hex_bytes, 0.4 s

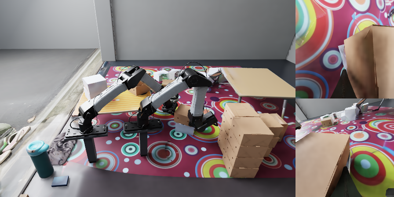R 316 723 974, 12 40 91, 97 15 -19, 0. L 185 728 1045, 50 86 10, 74 -37 -57, 0. Camera 822, 0 50 87, 100 0 0

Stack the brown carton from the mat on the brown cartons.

85D74782389483B811FFF7F78DA7BF7907E8849FFF
